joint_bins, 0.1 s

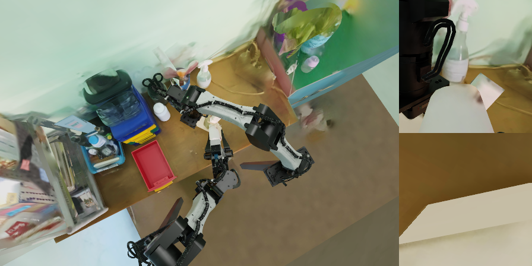R joints 33 136 112 -67 -3 3, 377 -56 15, -4 4 -100, 50 -86 -5, 60. L joints -73 111 47 57 -50 -16, 258 -87 142, 92 -38 -8, -37 -91 17, 41. Camera 189 23 928, 13 -7 -99, -48 -88 0

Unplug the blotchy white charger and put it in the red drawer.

128 128 128 128 128 128 53 129 125 125 127 131 129 0
